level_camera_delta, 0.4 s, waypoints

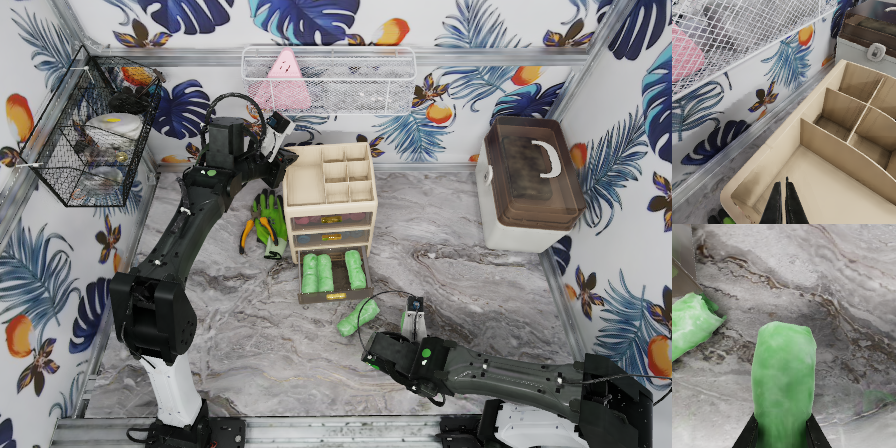R 171 865 273, 11 80 59, 99 -7 -10, 27. L -93 649 615, 64 44 63, 69 4 -72, 5. Camera 944, 1 83 56, 100 -1 0

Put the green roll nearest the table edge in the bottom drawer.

R451470539501491505495 L497525496490499502501
